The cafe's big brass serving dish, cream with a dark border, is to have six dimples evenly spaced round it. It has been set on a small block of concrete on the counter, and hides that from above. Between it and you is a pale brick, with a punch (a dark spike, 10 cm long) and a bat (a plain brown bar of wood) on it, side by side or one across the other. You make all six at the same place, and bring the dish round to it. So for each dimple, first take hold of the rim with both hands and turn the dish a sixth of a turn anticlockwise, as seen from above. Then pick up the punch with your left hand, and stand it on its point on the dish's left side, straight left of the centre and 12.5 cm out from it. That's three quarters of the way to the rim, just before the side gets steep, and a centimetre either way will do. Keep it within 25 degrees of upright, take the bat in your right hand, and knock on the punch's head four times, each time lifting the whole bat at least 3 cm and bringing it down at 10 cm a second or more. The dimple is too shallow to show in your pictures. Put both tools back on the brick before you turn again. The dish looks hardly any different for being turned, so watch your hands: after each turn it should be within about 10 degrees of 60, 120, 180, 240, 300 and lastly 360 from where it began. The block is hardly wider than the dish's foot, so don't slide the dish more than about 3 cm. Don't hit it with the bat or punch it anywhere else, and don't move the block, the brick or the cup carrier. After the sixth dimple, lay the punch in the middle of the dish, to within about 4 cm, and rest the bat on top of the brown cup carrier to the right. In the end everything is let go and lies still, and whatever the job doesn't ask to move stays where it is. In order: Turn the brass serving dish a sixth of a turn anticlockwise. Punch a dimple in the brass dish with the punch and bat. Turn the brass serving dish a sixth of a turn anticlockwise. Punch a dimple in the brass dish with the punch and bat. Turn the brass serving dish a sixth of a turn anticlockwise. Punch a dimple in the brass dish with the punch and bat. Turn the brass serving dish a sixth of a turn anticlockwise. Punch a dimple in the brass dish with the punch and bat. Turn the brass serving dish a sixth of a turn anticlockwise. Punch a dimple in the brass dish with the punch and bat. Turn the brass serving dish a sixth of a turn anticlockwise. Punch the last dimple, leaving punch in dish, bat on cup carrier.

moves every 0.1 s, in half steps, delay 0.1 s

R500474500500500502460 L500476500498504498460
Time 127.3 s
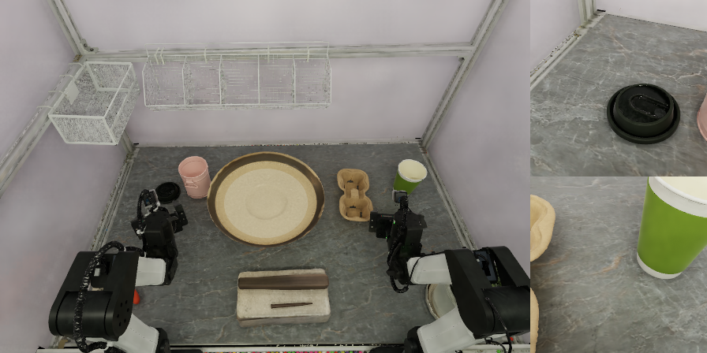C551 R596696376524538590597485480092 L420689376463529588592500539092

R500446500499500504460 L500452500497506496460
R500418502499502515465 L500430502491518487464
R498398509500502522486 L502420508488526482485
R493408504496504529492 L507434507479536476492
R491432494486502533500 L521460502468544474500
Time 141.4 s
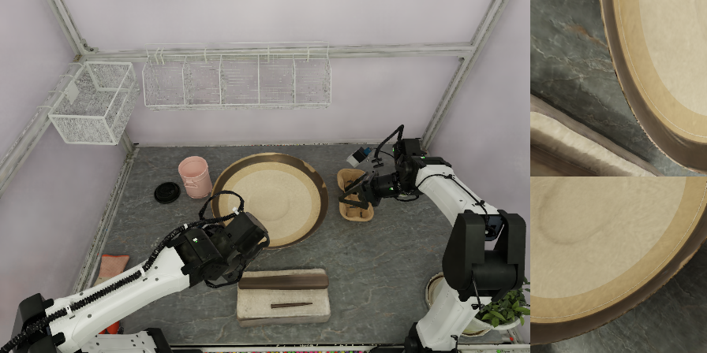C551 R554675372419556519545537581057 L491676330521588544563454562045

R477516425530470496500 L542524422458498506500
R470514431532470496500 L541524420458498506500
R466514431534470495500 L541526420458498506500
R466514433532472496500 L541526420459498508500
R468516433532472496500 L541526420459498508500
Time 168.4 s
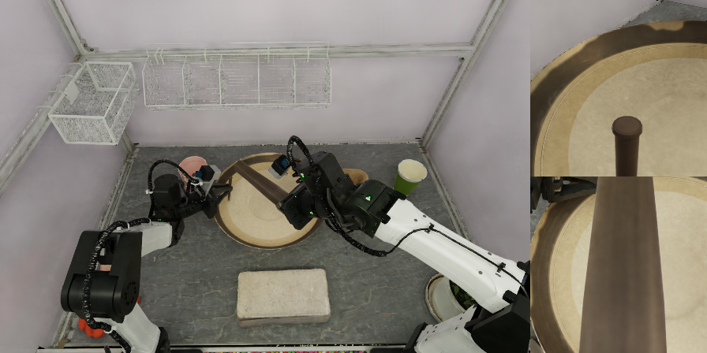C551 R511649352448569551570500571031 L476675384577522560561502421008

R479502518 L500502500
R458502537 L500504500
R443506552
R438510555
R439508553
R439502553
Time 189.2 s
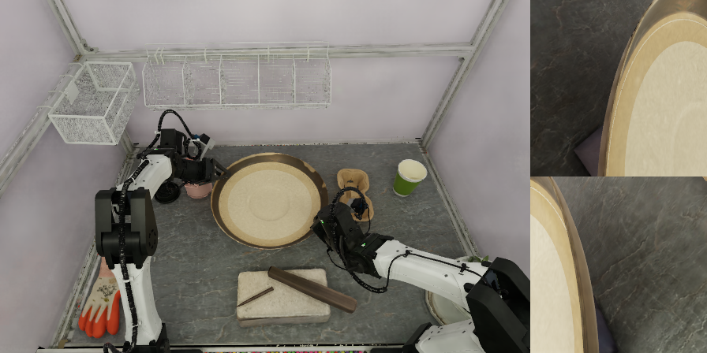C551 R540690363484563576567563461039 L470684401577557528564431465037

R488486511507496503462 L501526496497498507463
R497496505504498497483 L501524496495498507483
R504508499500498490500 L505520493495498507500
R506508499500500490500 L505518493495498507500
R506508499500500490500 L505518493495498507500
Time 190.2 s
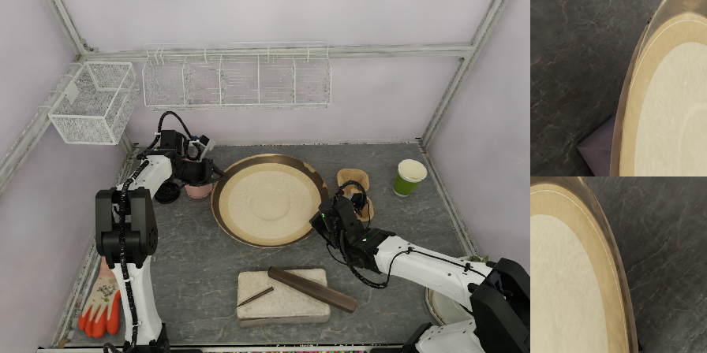C551 R539685366479563575565566462003 L470685400576558529565430471002

R510462559511450492498 L471458445504452507498
R502464571513442493498 L468458441508446509498
R494466583515440495498 L469458447510444508498
R487466586518438496498 L474460452512442508498
R481464587520438498498 L476462454514442507498
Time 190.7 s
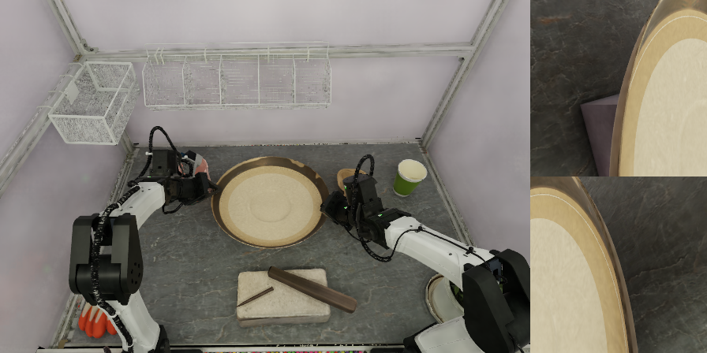C551 R542685376457566562573566481003 L465684386562562548572430496002

R475464587520438500498 L482464453514442509498
R468462584521438502498 L485466454514442509498
R464462583521440502498 L489468453514442509498
R459460582521440502498 L491470453514442509498
R453460579521440504498 L496472452514440509498
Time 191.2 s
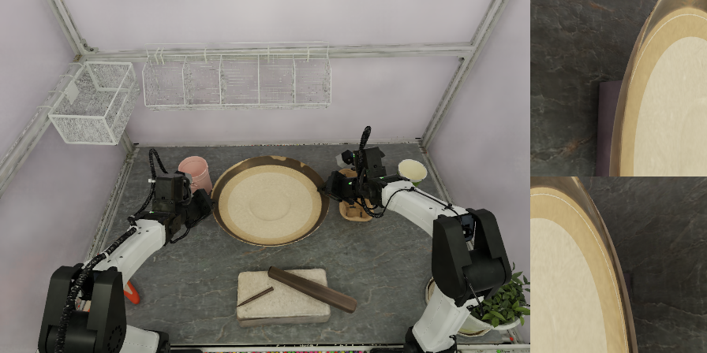C551 R540686391436565542573568508003 L465683373540563566570432522002

R449460571519442504498 L499472455515442511498
R459458549519458504498 L496474470514458509498
R460456536517464505498 L496476478512464510498
R464456532517468503498 L496474478512468508498
R465458527517474505498 L493474485512474508498
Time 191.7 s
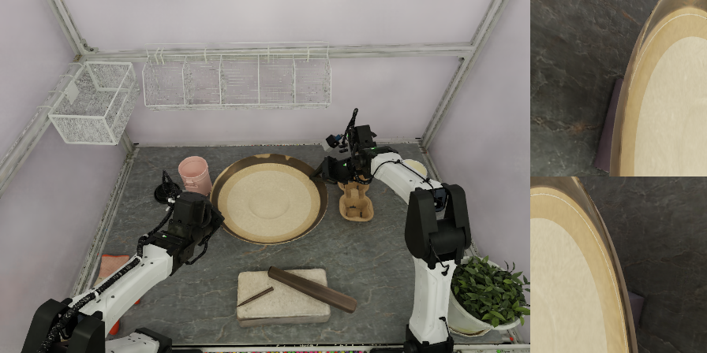C551 R535686402426563525568568527003 L467683365520563575564433539002

R470468514515482505498 L488484492510482508498
R476478503513490504498 L485494499510490508498
R476480505515490505498 L484498503510492508498
R476486505515492505498 L485502505510492508498
R476492505513492505498 L483506505510492508498
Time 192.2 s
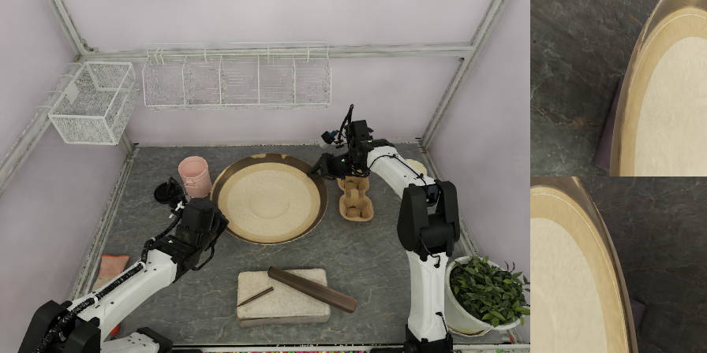C551 R534687404425563522566568531003 L468683363517562576562433541002

R476498505513492505498 L483510505508494509498
R476504503511492504498 L483514505508494509498
R478510502509494504498 L483516505506494509498
R478510500509494502528 L482514504504494509528
R477510498507494503528 L482512504502494510528
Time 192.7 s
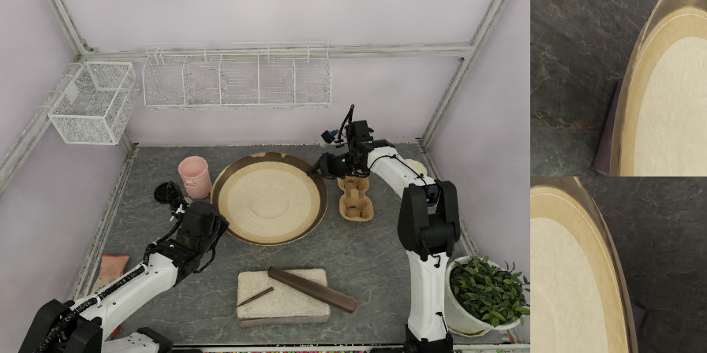C551 R534687404424561523565568534010 L468685363517560578562432539009

R479506498505494503520 L482510504502494510520
R483504497502496502500 L485496505505494507500
R487506496 L485494505505494507500
R487506495 L485494505505494507500
R489506494 L487494505505496505500
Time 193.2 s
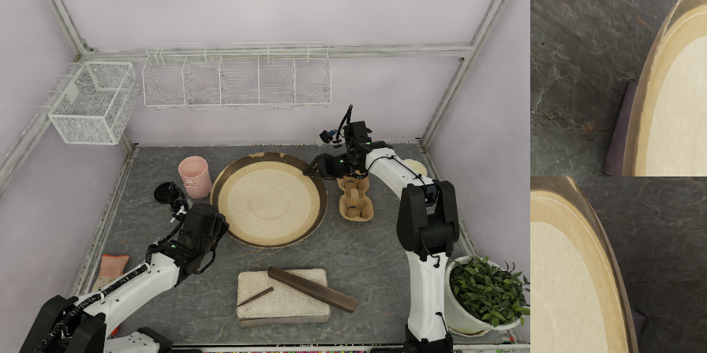C551 R532687405424560524565567536030 L467687363514562578563434541028

R491506494 L491494504505498503500
R495504497 L497494505
L499492504
L500492502
L500494502
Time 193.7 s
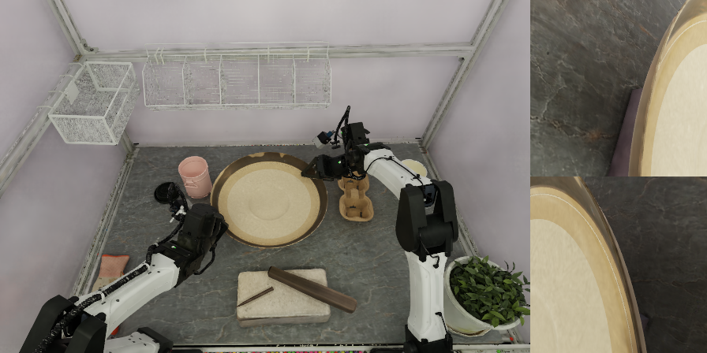C551 R531687404424560523564567537030 L466687364512561578564435540028

L500496500
L500496500
L500496500
hold
hold
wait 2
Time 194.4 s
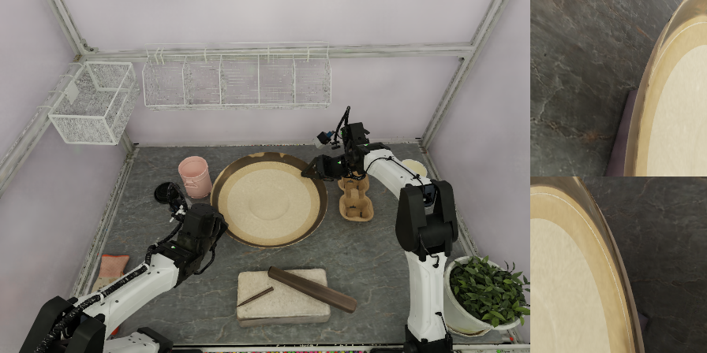C551 R531688404424560523564567537030 L466686364512560579564434540028

hold
R502498471508496498528 L498486480
R503498444516492497528 L496470458
R505486422525490495515 L497468445498516509500
R502448426540490496500 L501482443492528520500
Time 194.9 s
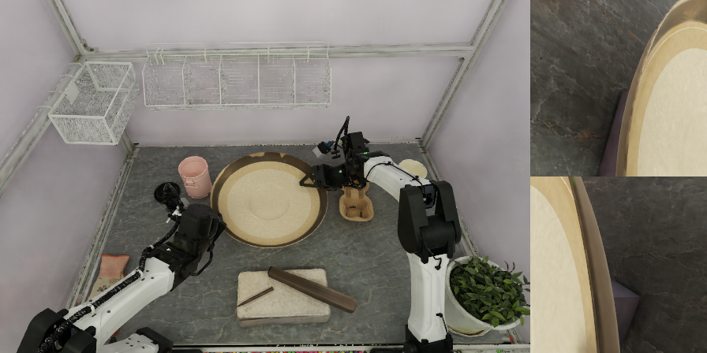C551 R533695395424562519564568537057 L465679361514556582563431536028

R496436431546488497500 L509506443485540529500
R500438441550490494500 L519514443482548534500
R503446444550490494500 L528508445484552532500
R507454444547492493500 L534498446488554531500
R507456442545492493500 L539492449490554531500
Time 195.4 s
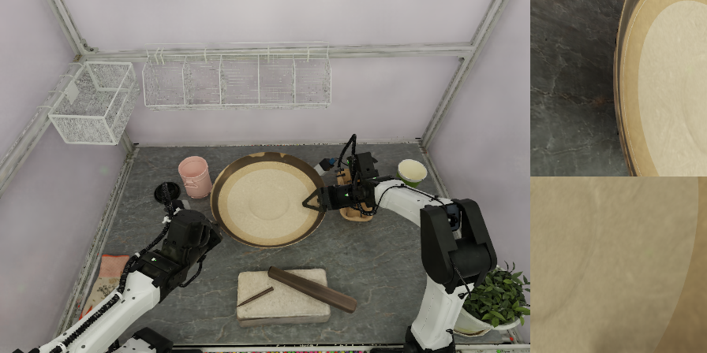C551 R533691377422559523560558554057 L466679352522563574580445523028

R507456442545494491500 L543492449490554531500
R510466437543494489500 L545494450490554531500
R509470433543492489500 L543496451491554528500
R506468429543490489500 L541498449491554528500
R504466430545488491500 L539498449491554528500
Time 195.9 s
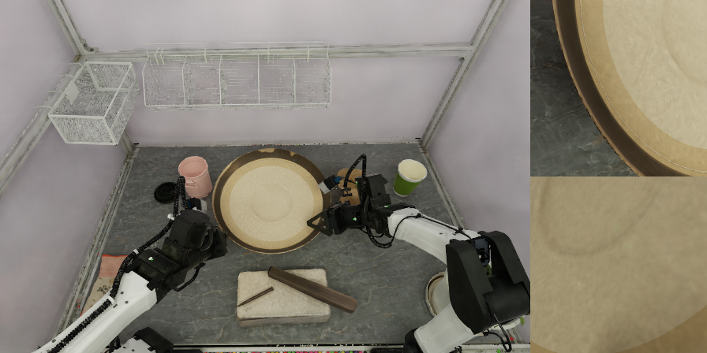C551 R535690361423557529559546566059 L473677344532570564592460498028

R503462434547488491500 L541498449492554530500
R504464436549488490500 L541498449492554530500
R505468436547490491500 L539506449490554531500
R509472435547490491500 L536510448488552531500
R510472437545492491500 L535510448488552531500
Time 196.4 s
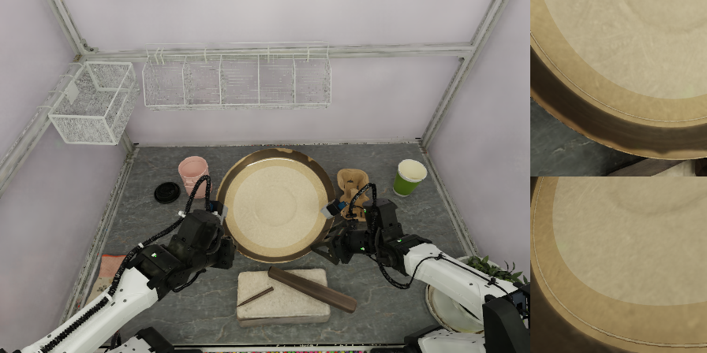C551 R535688343422554532553530579058 L480676337538577551592475470028

R508468439544494493500 L536510448490552531500
R508474439539496492500 L535510448490552531500
R512482438535498491500 L532512447490552531500
R516490436531500490500 L530512447490550531500
R519496433528502488500 L530512447490550531500
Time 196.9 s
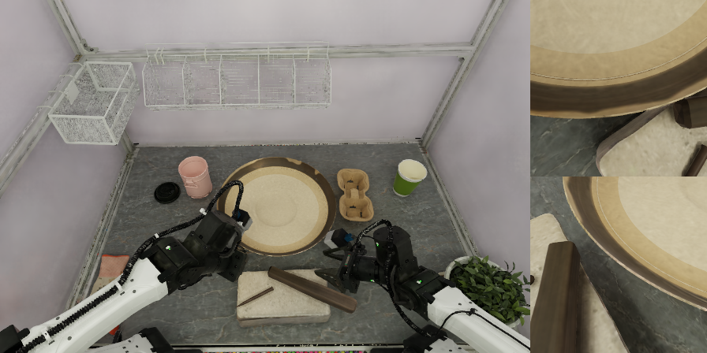C551 R534683327419547536544508590058 L487677329537585537582489443028

R520502437526502489500 L527512450490548531500
R522506447522506489500 L522514455489544529500
R523508463516508489500 L516512460491536524500
R522512485508512488500 L515512460491536524500
R520510506504516491500 L516510460491534524500
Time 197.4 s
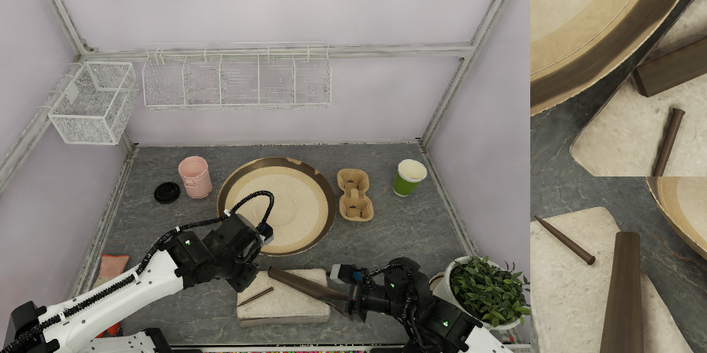C551 R535681313417543536537492593058 L492679322533591526566498424028

R518506517503516493500 L515510464492532522500
R513500516504514497500 L509508472493524518500
R511494514504512499500 L503508475493520516500
R511492514504512501500 L505506475493518516500
R508492511502510502500 L509506474493520516500
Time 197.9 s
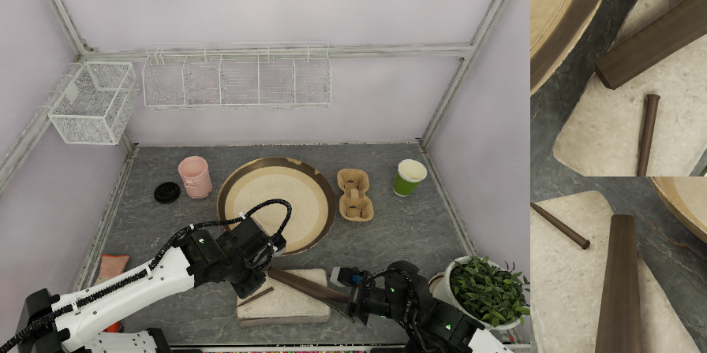C551 R537683314421545540541490591058 L495680319529593520554502416028

R504494507500506502500 L509508472491520518500
R501498504 L507508472491520518500
L504506477493516516500
L498506480494512511500
L495504485494506509500
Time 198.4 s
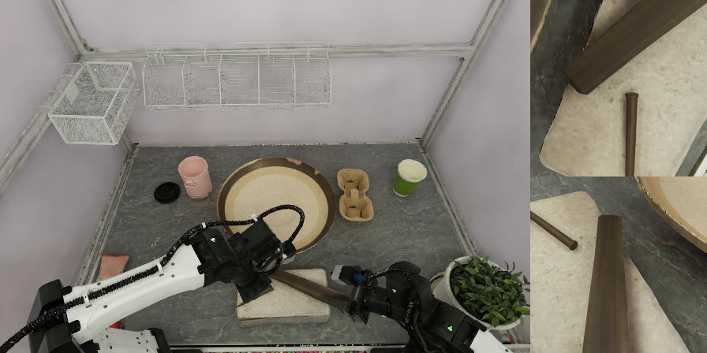C551 R537683315422545543543490590058 L497680316527595517545503411028

L495504487494504509500
L495504487494504509500
L495504487494504509500
L496504489495502507500
L496504493497502505500
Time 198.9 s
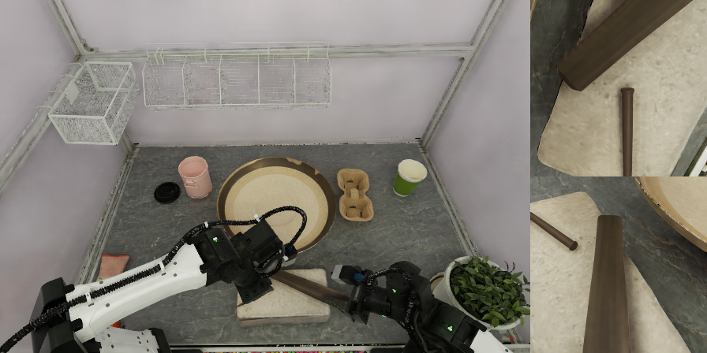C551 R537683315422545543543491590058 L497681315524596515543503410028

L497502496
R498496500
R500496500
R500496500
R500496498
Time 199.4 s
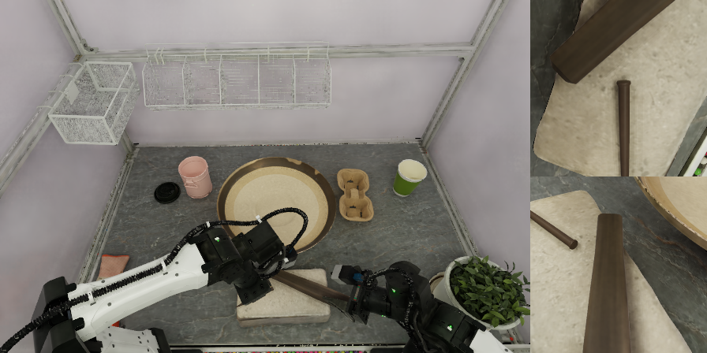C551 R537683315422545542543491590058 L497681315523596514543503410028

R498496498
R500496500
R500496500
R500496500
R500496500
R500496500
R500496500
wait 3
R506494521491512506486 L484496520498488490515
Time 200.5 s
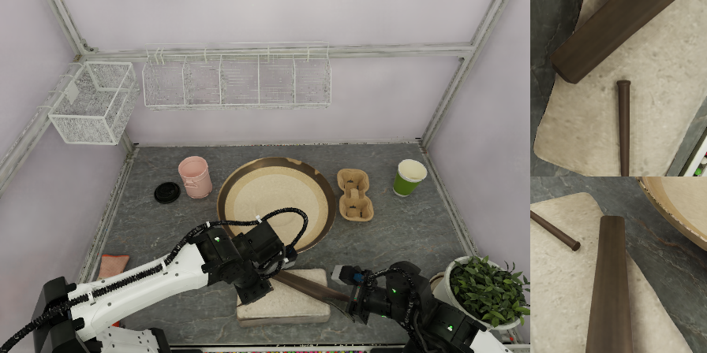C551 R537683315421545542543491590058 L497681315523596514543503410028

R512492540482524512486 L465492540496476480515
R518488558473536518492 L448488555495466473508
R514480560470538524500 L442488555494466469500
R512472561471538528500 L448488547493470467500
R513468563471538530500 L454492546493472465500
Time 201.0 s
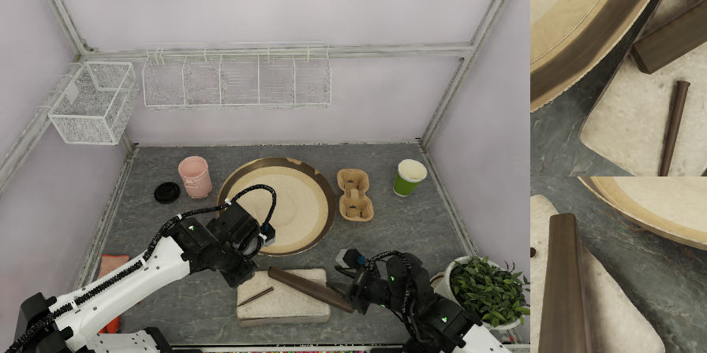C551 R541684323427547550559505581045 L488679325530594518560496420043

R513468565471540530500 L456492546493472465500
R513470565471540530500 L458488545493472463500
R513472565471540530500 L460486547494474462500
R515472566471542528500 L462486546494474460500
R516472568471542528500 L465488550496474460500
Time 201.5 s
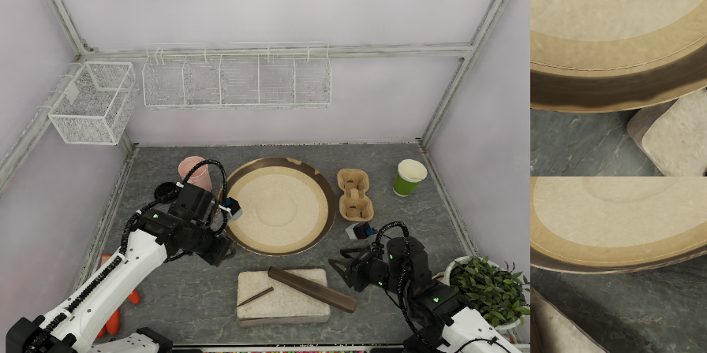C551 R545681335436549559576531557045 L475676338543587525577479440043

R518474570471544528500 L470490553496474460500
R520478571471546528500 L477496560494474460500
R522482571471548526500 L480502565492472461500
R522484571473548526500 L487504570494470460500
R525484573473548526500 L491500577496468458500
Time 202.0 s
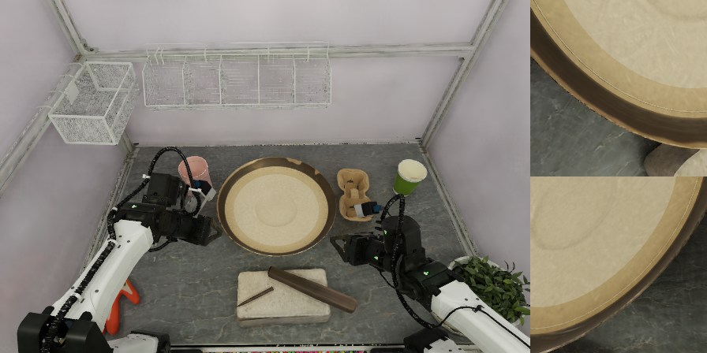C551 R548680347445554563581552527045 L466677351553579533583462459043

R525492573472548524500 L498498582498466458500
R522498571470548524500 L500502584498464458500
R516498550481536516500 L506498558500476467500
R518500547484530513500 L505498554500476469500
R517502545488526511500 L502498551498478472500
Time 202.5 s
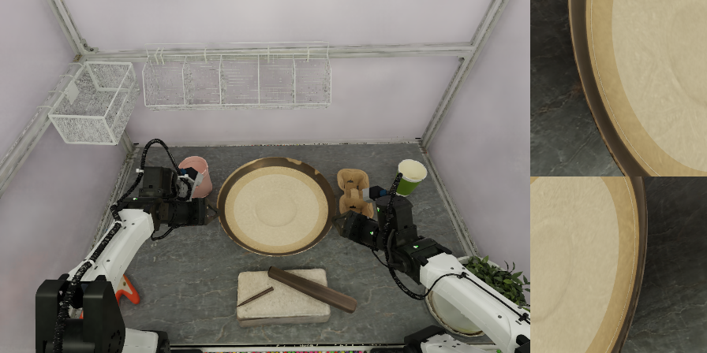C551 R550680357453559566577563499045 L465678365558569542581447476043

R518504551488524511500 L500504553498478472500
R514502538493518507500 L501504536498484478500
R509498525499512504500 L500500533500488482500
R505494515500508502500 L501498526501490484500
R505494513 L499500527501492484500
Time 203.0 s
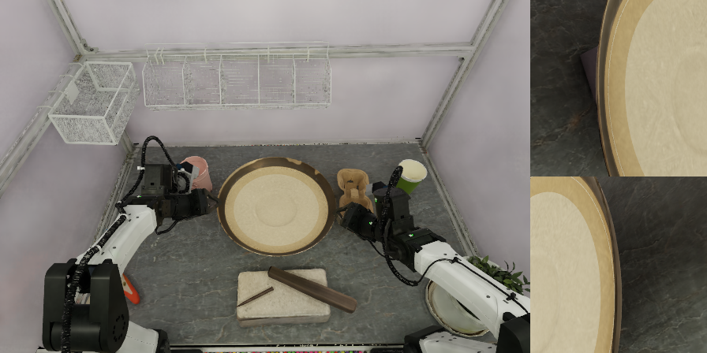C551 R552681362456561566574566488045 L465679372559565547578439486043

R504494511 L499498525501492485500
R506496511 L498496523502494487500
R506498509 L500494522502494487500
R503498505 L501494524504496489500
R503500504 L501490524504496489500
